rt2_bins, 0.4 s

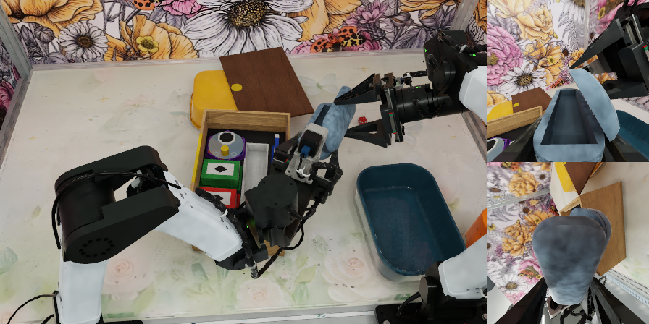R 289 -165 246, 18 89 -41, -39 -31 -87, 61. L 256 -114 213, 87 -49 7, -49 -87 -4, 63. Camera -240 47 813, 61 -4 -79, -6 -100 0

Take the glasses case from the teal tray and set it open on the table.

0 125 126 125 139 124 124 198 126 125 125 110 137 131 193
